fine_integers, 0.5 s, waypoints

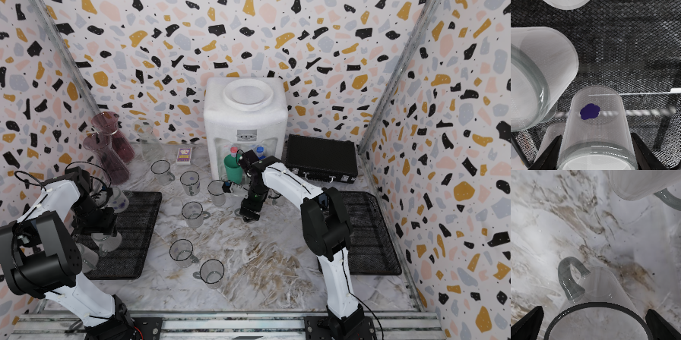R 373 -45 74, 6 20 -98, 96 -27 0, 98. L 269 430 77, 1 1 -100, 1 -100 -1, 65. Camera -127 -31 872, 65 -3 -76, -1 -100 4
37261,-4520,7410,-23985,-18105,-2527,9776,26921,43011,7665,-31299,-153,-157,6502

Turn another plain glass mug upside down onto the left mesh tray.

37645,-4531,6504,-24107,-18071,-2330,5258,27105,43193,6551,-31347,-338,169,8204
